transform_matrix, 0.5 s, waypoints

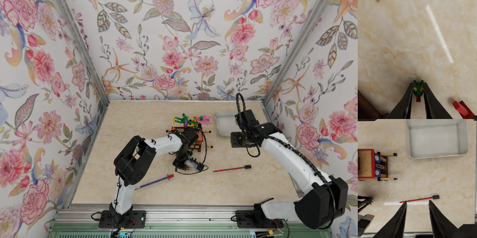R 299 -225 179, 42 0 -91, -1 -100 0, 40. L 242 19 18, -11 -19 -98, -87 50 0, 21. Camera -137 60 876, 64 -1 -77, 0 -100 1
right matrix: 0.906 -0.006 0.422 0.299 -0.006 -1.000 -0.002 -0.225 0.422 -0.001 -0.906 0.179; gripper: 0.040
left matrix: -0.487 -0.866 -0.110 0.242 -0.845 0.499 -0.193 0.019 0.222 -0.001 -0.975 0.018; gripper: 0.021

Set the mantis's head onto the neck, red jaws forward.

right matrix: 0.905 0.000 0.425 0.299 -0.003 -1.000 0.006 -0.225 0.425 -0.007 -0.905 0.178
left matrix: -0.486 -0.865 -0.128 0.240 -0.837 0.502 -0.218 0.015 0.253 0.001 -0.968 0.016; gripper: 0.011
